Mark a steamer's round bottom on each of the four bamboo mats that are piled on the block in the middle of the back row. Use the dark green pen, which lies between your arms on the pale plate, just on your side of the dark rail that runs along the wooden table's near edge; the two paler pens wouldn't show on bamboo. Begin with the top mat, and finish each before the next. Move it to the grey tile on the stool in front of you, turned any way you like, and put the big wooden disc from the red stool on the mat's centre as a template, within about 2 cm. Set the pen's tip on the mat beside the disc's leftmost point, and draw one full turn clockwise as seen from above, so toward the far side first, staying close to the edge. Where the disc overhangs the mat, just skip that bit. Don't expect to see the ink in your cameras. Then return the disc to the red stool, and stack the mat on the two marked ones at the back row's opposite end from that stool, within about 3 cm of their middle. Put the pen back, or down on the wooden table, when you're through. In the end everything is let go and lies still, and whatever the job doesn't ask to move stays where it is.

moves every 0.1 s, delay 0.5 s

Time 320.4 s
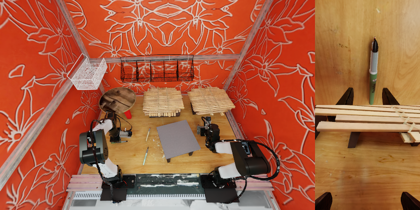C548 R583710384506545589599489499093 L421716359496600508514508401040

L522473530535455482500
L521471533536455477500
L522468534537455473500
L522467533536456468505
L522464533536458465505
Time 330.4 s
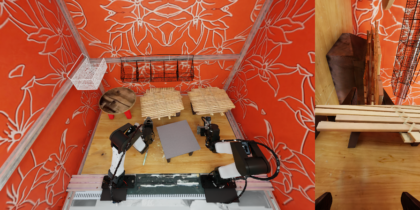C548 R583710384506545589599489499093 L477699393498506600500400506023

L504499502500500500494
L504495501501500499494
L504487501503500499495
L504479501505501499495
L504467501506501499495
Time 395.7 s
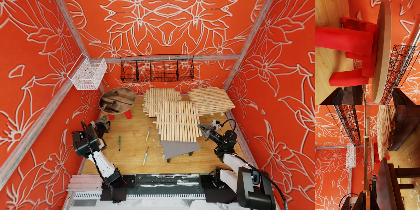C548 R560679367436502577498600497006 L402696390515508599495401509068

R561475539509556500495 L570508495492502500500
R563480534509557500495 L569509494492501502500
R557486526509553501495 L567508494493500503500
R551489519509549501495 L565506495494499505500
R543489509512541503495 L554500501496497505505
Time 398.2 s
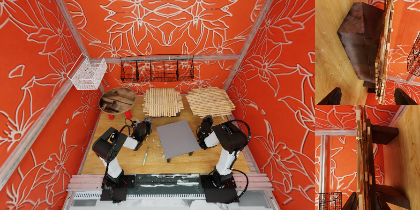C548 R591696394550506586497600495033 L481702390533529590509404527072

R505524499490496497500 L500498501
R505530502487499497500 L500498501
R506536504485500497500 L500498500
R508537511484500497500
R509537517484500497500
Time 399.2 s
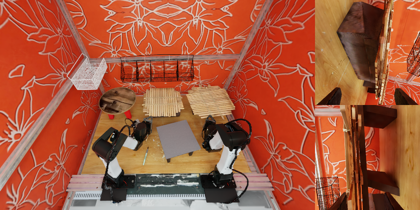C548 R592700397529508595496600493048 L482702390534528590509404527072

R506515506490501498507
R505505503494501498517
R505493502498501498513
R505485503501501498512
R505477505505501498505
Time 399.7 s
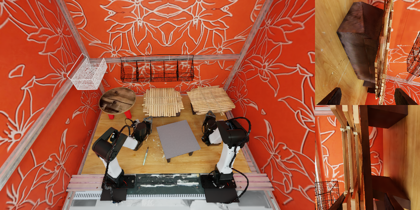C548 R594699405529508595496600493051 L482702390534528590509404527072

R505479505506501498500
R504482505505501498500
R505483505504501498500
R505483504504501498500
R505483504504501498500
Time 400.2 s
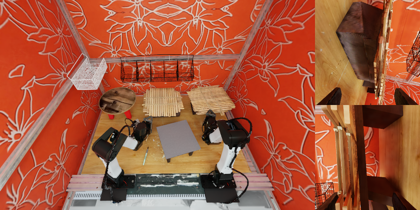C548 R594699406529511595496599490072 L482701390534528590509404527072

R505483504504501498500
R504485504504501499500
R503491502
R502497501
hold
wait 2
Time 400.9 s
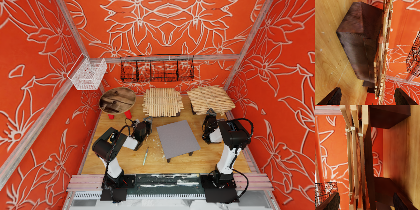C548 R595696407530507595497600493072 L482701390534528590509404527072

hold
hold
R499502492500501500500 L501501503500501501500
R499505485499503500500 L503502505499501501500
R495505475499503500500 L506502512
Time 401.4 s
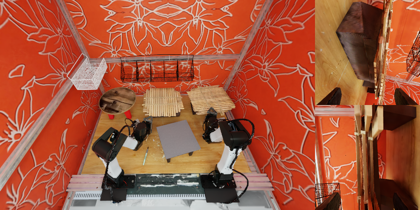C548 R596695407530506595497600494072 L482701390534528590509404527072

R491505467500504501500 L509503518
R485507462498503501500 L510507523
R483509459497503500500 L509514523496502502500
R482496465500501501500 L506525517494501504494
R481482473504499501500 L504533512492501505494
R486475479504500502500 L499546500488501507491
R492481480 L494555492486500508494
R498496482495502500500 L494542491491500506494
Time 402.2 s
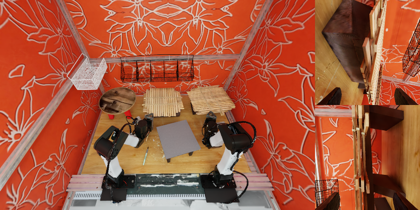C548 R591697396531510595499600490072 L484699396534525591508403524072

R500509486492502499500 L494534490494501504500
R500521491490502499500 L494527486499501502493
R499525494490501499500 L493521483504501501494
R499523494491501499500 L492519480507501500491
R499519495493501500500 L490518478508500499493
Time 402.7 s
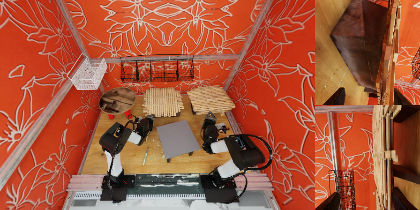C548 R585681388529498596497600503072 L485705398533529590510404527061

R499517495494501500500 L492514481505500500490
R499516495495501500500 L494510484502500500492
R500514496496500500500 L498508493499500502483
R500510497 L501506499497500502486
R500506499 L502502501497500502479
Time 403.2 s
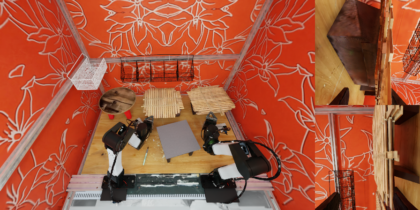C548 R586682387530502595498600498072 L483704394535515593505401514048

R500504500 L502499502497500502485
R500503500 L502498502498500502488
R500502500 L503500502498500501495
L503503502498500501489
L503504503499500501492
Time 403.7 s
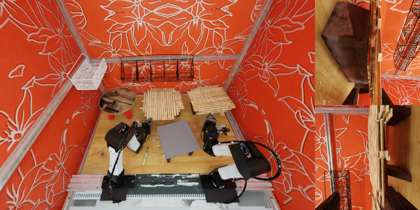C548 R585685386530506595498600495072 L482701392535508593502400508022

L503503503500500500494
L503500502500500500494
L503494502502500499494
L503489502503500499494
L503479502504500499495
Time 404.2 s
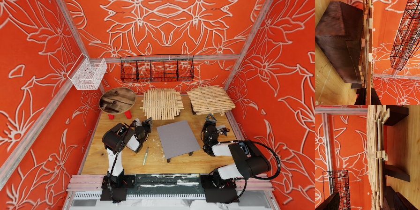C548 R585686386530507595498600494072 L482698392535506593502400506007

L503471502505500498495
L503466503504500499495
L503459503505500498495
L503454503505500498495
L504454504505500498495
L504463504504500498495
L504473504503500498495
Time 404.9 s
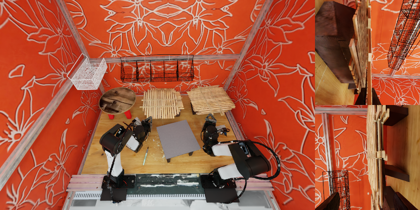C548 R585686386530507595498600494072 L482693392535505594502400505007

L503483503
L503485503503500498495
L504482503505500497495
L504478503506500497495
L503477503507500496495
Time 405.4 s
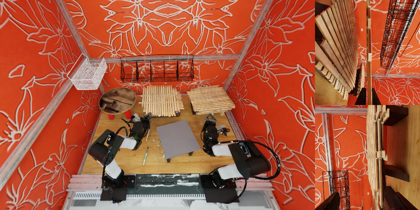C548 R585686386530507595498600494072 L482682392535503594501400503007

L503477503507500496495
L503477503507500496495
L502480502506500497495
L501485501505500497495
L500491500503500498495
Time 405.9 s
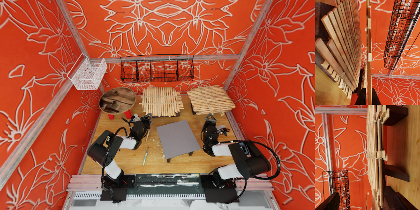C548 R585686386530507595498600494072 L482684392535507593503400506007

L500496500
hold
hold
hold
R500498500501497501500 L502501492
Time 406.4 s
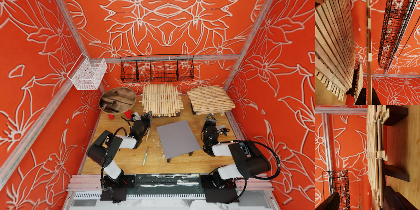C548 R585686386530507595498600494072 L483678393535501594500400501007

R500497499501495501500 L504501485
R500492496502487501500 L509502464499501500495
R500486494503481502500 L511507447
R497482491504474501496 L512514431496501502495
R490485489503469500500 L512517427495500502495
R484490487501465498495 L509521427494500504495
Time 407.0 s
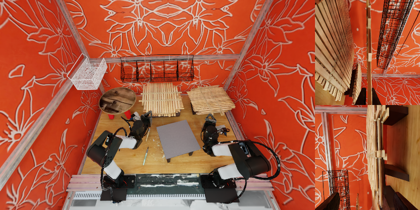C548 R585687385528507596498600493072 L484676392535499594499400499007

R480492486499463497500 L506527430492499506495
R478491484499461497500 L502531434492499508495
R477490482499460496500 L500535438492498510495
R478487480500459496495 L497536444493499512495
R478480478501458496495 L496536449494499513495
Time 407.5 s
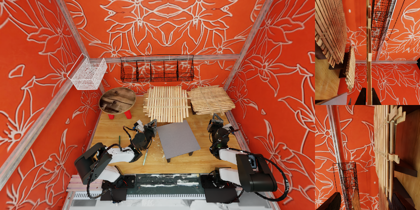C548 R591680382507500600496600500067 L494671363544492589493400495007

R480476475502458496495 L493535459496498514495
R482478473501458497500 L493535467498498514495
R485484473499462498500 L490543480499497515495
R487487474499466499500 L487550489500496515495
R488490479499474499500 L489552497501496514495
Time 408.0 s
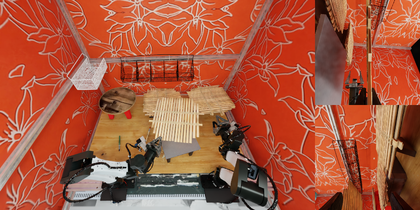C548 R590676375470500595497600499062 L501670333553493584488401499007

R490493484499480500500 L492549500501498512495
R493495490499487500500 L493543501501499511495
R496497494499493501500 L494538501501500511495
R499497497499496501500 L496532501501500511495
R501496499 L498527501502500512495
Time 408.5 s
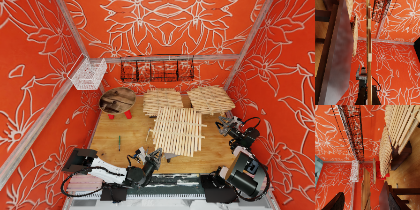C548 R589670368436499577500600501059 L500677322554497584492400502007

R501497500 L498519500501500509495
R502497500 L497514501501500507495
R502496501 L497514501501500508540
R502496501 L497515501501500509540
R501498501 L498518500502500511540
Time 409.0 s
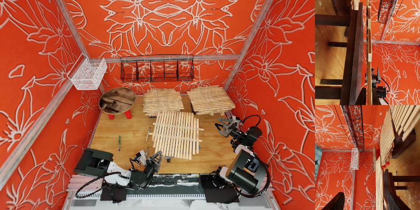C548 R586669365428499570500600501059 L500684322553498585494400502007

L498522500502500513524
L499524500502500514516
L499526500503500516505
L499525500502501516500
L498522501502501514500
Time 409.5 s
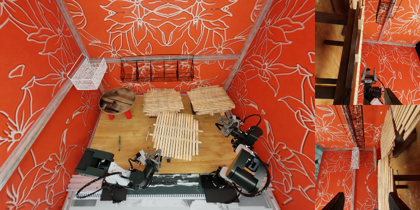C548 R587668365428499569500600501059 L499682322553496585488401503052

L497518501502501512500
L498513500501501509500
L500509500501501506500
L501513495501503508500
L500517491502505511500
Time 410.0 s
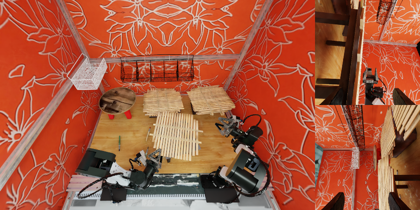C548 R587668365428499569500600501059 L500684322553498585493400502068

L505515480502509510500
L509509471502512506500
L508504471502511505500
L504504476503508507500
L493493498502497502500
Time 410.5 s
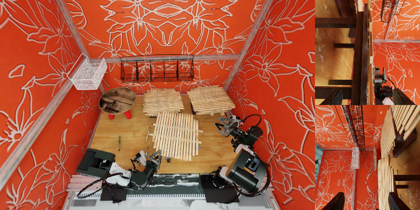C548 R587668365428499569500600501059 L499689321555503584504400501068

L485480517500488495500
L468480542501475498500
L454486559503465504500
L446494566503461508500
L445500565502462510500
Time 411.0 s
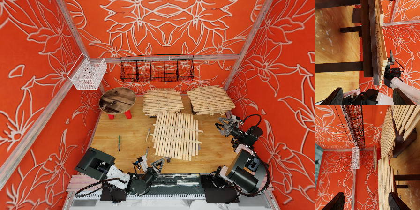C548 R587668365428499569499600500059 L502692310567506574513401497068

L449502562500466508495
L453502559499470504495
L460500557498477500500
L468499556499482496500
L474494559501486492500
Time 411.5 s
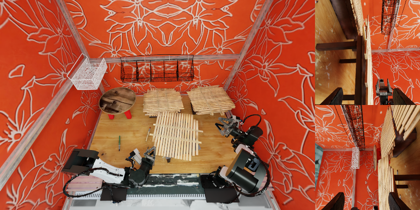C548 R587668365428499569499600500059 L485687332532505595512401501068

L478490563504489490500
L479485569507490488500
L480482574510490488500
L482479576513488490495
L481478577514485491495
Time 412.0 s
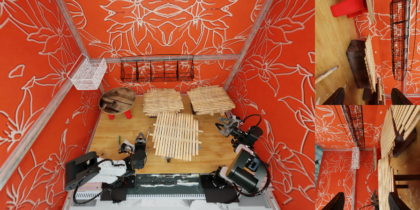C548 R587668365428499569499600500059 L463693357490511599517402513064

L483479568515483493500
L481480558515480494500
L482484540513481496500
L481486527511480497500
L482486515508483498500
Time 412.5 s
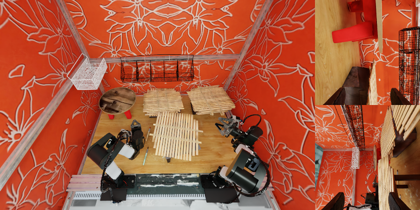C548 R587668365428499569499600500059 L450695386468512594506401514059

L484487509507486498500
L488489504505491499500
L490492502504493499500
L493493501503495500500
L495493501503496500500
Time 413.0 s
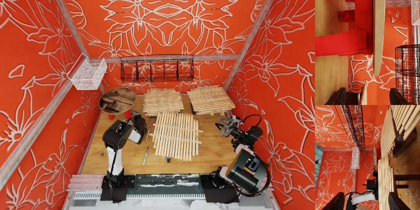C548 R587668365428499569499600500059 L446693404450504587501400505059

L496493502503496500500
L496493502503497499500
L497494502503497499500
L497495501503498499500
L499497501
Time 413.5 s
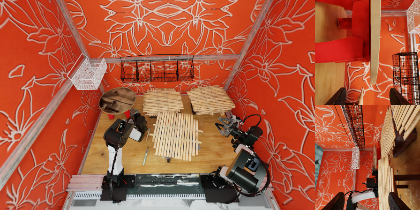C548 R587668365428499569499600500059 L443692404446503584500400503059

hold
hold
hold
hold
hold
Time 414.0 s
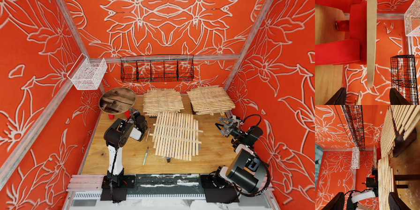C548 R587668365428499569499600500059 L442691405443501582499400501059

L496503501498498501500
L492506502497496501500
L486506506497492501500
L483507510496489502500
L482506513496488502500
L483506514496488501500
L487505510497490501500
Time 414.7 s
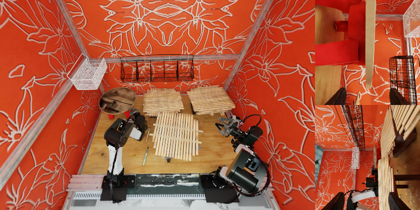C548 R587668365428499569499600500059 L442690405442500581499400500059

L491505507497493501500
L496505503497497501460
L500502501497499501460
L501497500498500501462
L501493500498500501481
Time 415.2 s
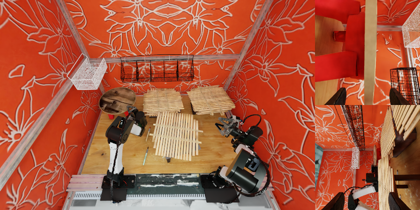C548 R587668365428499569499600500059 L435690411431500572499400498059

L501482500498501501492
L501470500500501500492
L501460500500501500492
L501451499
L501451499504500498492
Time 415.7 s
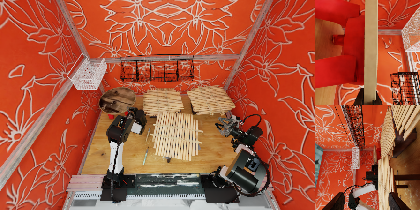C548 R587668365428499569499600500059 L434690412429500570500400500009

L501452500507500497492
L501458500509500496492
L501465499509500496492
L500467498509501496492
L500466498511500496492
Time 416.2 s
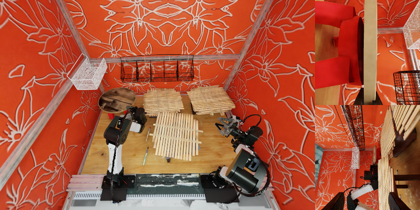C548 R587668365428499569499600500059 L434686412429504570503400508009

L500464498512500495492
L501464498512501495492
L501466499512500495492
L501474500510500496492
L501486501506500497492
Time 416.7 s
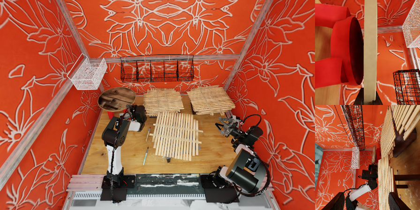C548 R587668365428499569499600500059 L434685412429505570504401511009

L500497500
L500502499
L500503499
L500502499
L500502499
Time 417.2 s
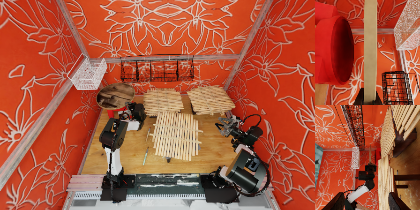C548 R587668365428499569499600500059 L434675412429500570500400500009

L500503499
L500502499
L499502500
L499502500
L500502500
L501502500
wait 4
